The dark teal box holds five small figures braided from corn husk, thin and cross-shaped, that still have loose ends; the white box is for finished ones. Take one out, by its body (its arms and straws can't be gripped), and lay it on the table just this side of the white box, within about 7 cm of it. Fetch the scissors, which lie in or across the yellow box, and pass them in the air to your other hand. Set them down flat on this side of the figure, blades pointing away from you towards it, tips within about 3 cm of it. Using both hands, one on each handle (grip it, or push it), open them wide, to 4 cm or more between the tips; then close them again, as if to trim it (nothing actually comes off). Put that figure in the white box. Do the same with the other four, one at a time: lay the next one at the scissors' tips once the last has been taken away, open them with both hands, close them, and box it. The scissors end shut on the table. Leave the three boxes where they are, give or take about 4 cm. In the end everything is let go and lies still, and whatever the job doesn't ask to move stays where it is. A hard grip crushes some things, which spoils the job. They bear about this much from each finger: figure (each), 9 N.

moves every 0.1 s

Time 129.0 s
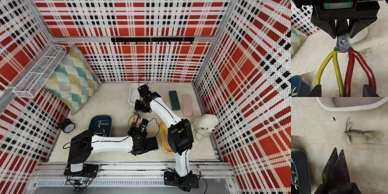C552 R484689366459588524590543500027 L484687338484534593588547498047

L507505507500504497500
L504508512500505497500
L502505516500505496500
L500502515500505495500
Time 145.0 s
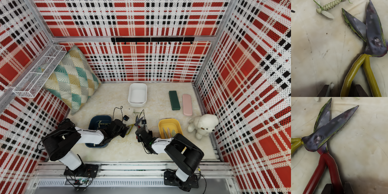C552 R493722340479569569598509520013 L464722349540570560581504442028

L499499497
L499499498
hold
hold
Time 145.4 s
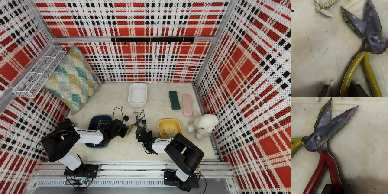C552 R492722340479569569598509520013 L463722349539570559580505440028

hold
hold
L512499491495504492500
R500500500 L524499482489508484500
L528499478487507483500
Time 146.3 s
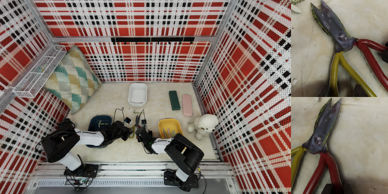C552 R493722340479569569598509520013 L473721340553570548576486436028

L513506485498493501500
L502503498502492503500
L499499504504493503500
L499499504503495502500
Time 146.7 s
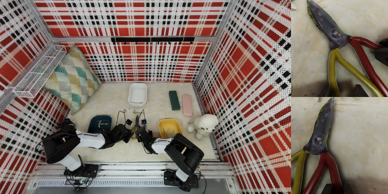C552 R493722340479569569598509520013 L473721338549570552579489440028

L500499504502496501500
L501499503501497501500
L502499502
L502499502
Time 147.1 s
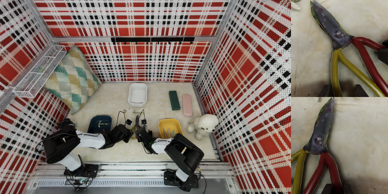C552 R493722340479569569598509520013 L473721339548570553580491441028

L503499502
L503499502
L503499502
L502500502
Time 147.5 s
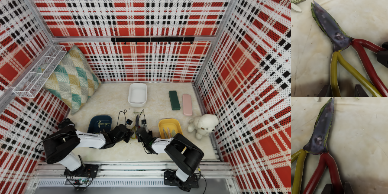C552 R493722340479569569598509520013 L473721339547570554581491442028

hold
hold
L500502500
hold
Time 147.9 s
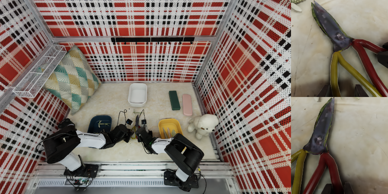C552 R493722340479569569598509520013 L473721339547570554581491442028

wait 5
L505485503503500496500
L509471507505500492500
L512458508507500490500
L513448509508500489500
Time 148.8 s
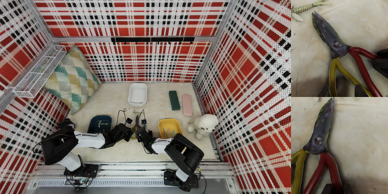C552 R493722340479569569598509520013 L475715341550566557581489442028

L503472499499516503500
L491502488490531519500
L491509503494549522500
L494504520502560517500
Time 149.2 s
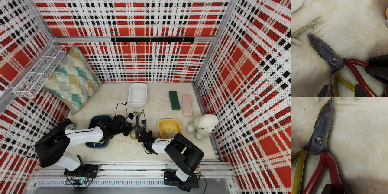C552 R493722340479569569598509520013 L476709344554570547570493429028

L494501532503563511500
L493500532502562509500
L492501526500555508500
L490503521498548507500
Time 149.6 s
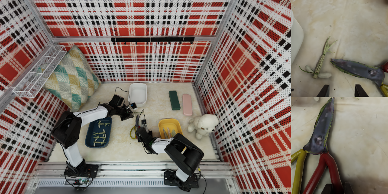C552 R493722340479569569598509520013 L475707368563576519523506403028

L489507516498540506500
L489508517499533505500
L494514510498520502500
L500518506498508499500
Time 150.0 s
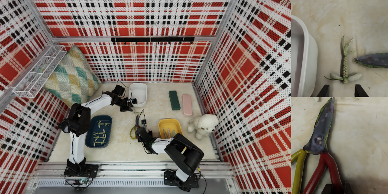C552 R493722340479569569598509520013 L474708380561579507497512401028

L501516495496503498500
L501509494496502498500
L501506493496502498500
L500505492496502498500
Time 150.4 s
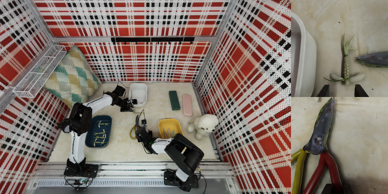C552 R493722340479569569598509520013 L474711381561579507496511401028

L500505492496502498500
L500504492496502498500
L500504492496502498500
L499505493496502499500
L498504494497501500500
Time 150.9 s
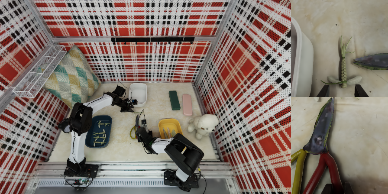C552 R493722340479569569598509520013 L475712379563578504494509401028

L498503496
L498501498
hold
hold
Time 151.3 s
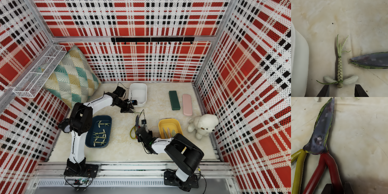C552 R493722340479569569598509520013 L475712378562578502494508400028

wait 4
L506505505501499499500
L512510508502498499500
L517517509502498499500
L519520508502498499500
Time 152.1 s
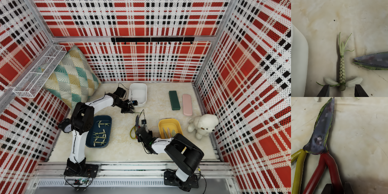C552 R493722340479569569598509520013 L475715379563578502495507400028

L518517506
L516513504503500499500
L512510503502500500500
L508511502
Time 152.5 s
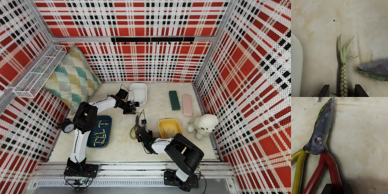C552 R493722340479569569598509520013 L478720380563577502495507400028

L506514499499499502500
L505516498
L504521495497499503500
L502529493496500504500
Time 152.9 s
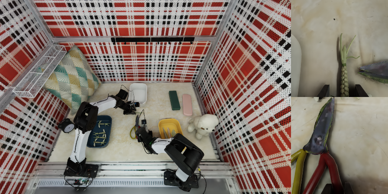C552 R493722340479569569598509520013 L479722380564577502495507400028

L501528492495500504486
L500527492496499505486
L499520494498499506488
L499513497500498506495
